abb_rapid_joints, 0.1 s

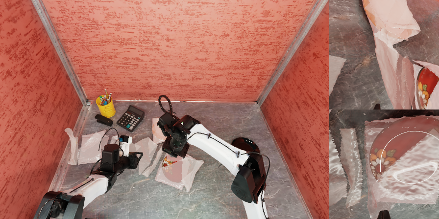R joints 46 121 115 -76 -5 71, 299 19 133, 4 13 -99, -41 -90 -14, 0. L joints -9 79 25 18 28 -21, 324 173 81, 63 -58 -52, -28 -79 54, 15. Camera -64 66 870, 65 -1 -76, 0 -100 2
T_ROB_R: MoveAbsJ [46.0,120.8,114.9,-76.1,-4.8,70.8], vmax, fine, tool0;
T_ROB_R: g_MoveTo 0.0;
T_ROB_L: MoveAbsJ [-8.7,79.0,24.7,18.2,28.5,-20.7], vmax, fine, tool0;
T_ROB_L: g_MoveTo 15.0;

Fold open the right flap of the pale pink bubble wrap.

T_ROB_R: MoveAbsJ [45.2,114.4,99.3,-69.4,-3.2,70.8], vmax, fine, tool0;
T_ROB_L: g_MoveTo 0.0;
